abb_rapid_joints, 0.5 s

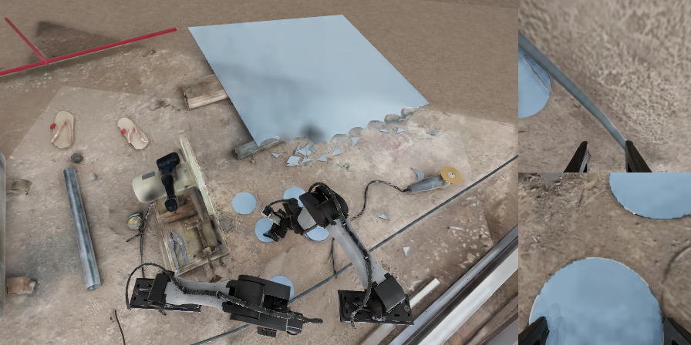R joints 32 174 83 33 -27 -25, 345 0 20, 15 64 -75, 92 -37 -13, 93. L joints -97 151 62 -3 0 0, -38 0 71, 0 2 -100, -99 12 0, 31. Camera -111 44 1224, 52 1 -85, 5 -100 2
T_ROB_R: MoveAbsJ [32.1,174.1,83.3,32.8,-27.5,-25.3], vmax, fine, tool0;
T_ROB_R: g_MoveTo 93.2;
T_ROB_L: MoveAbsJ [-97.1,150.8,62.3,-2.5,0.1,-0.2], vmax, fine, tool0;
T_ROB_L: g_MoveTo 31.0;

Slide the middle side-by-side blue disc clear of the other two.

T_ROB_R: MoveAbsJ [37.8,173.7,77.3,34.5,-24.6,-19.1], vmax, fine, tool0;
T_ROB_L: g_MoveTo 31.8;
